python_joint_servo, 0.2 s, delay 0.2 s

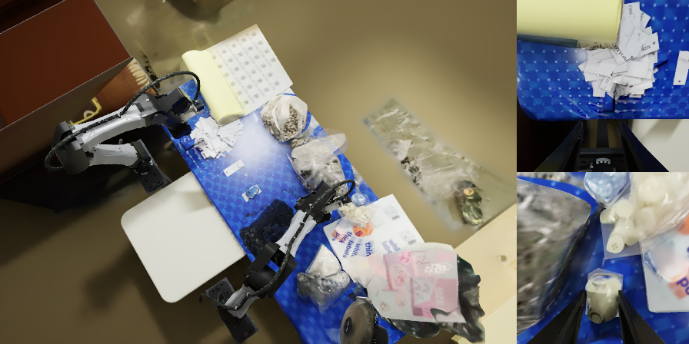R joints 18 124 85 -30 14 32, 471 -200 18, 41 -12 -90, -29 -96 0, 44. L joints 1 63 46 -60 0 1, 208 314 114, 24 0 -97, 0 -100 0, 48. Camera 185 -204 1256, 13 20 -97, 83 -56 0
right.servo_j([0.315, 2.168, 1.486, -0.518, 0.251, 0.567])
right.gripper.move(0.044)
left.servo_j([0.023, 1.093, 0.800, -1.040, 0.003, 0.020])
left.gripper.move(0.048)

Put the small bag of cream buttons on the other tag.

right.servo_j([0.311, 2.185, 1.482, -0.520, 0.237, 0.567])
right.gripper.move(0.031)
